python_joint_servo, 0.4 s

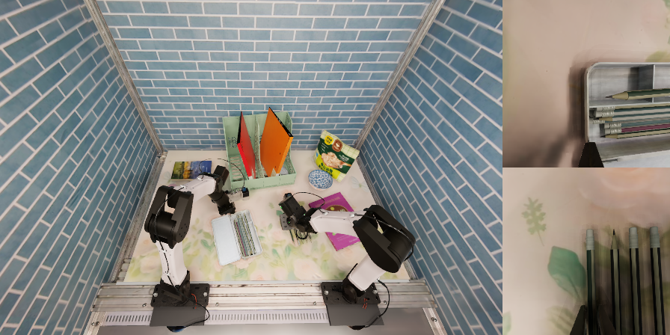R joints 40 95 43 -11 14 27, 289 -115 16, 47 8 -88, 17 -99 0, 10. L joints -18 110 71 -47 22 52, 318 133 39, -5 -39 -92, -94 -29 18, 0. Camera -123 64 885, 64 -2 -77, -1 -100 1
right.servo_j([0.700, 1.662, 0.742, -0.197, 0.247, 0.473])
right.gripper.move(0.010)
left.servo_j([-0.312, 1.918, 1.244, -0.817, 0.392, 0.901])
left.gripper.move(0.000)

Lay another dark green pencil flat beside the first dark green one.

right.servo_j([0.705, 1.592, 0.803, -0.312, 0.254, 0.477])
right.gripper.move(0.009)
left.servo_j([-0.311, 1.938, 1.233, -0.808, 0.381, 0.902])
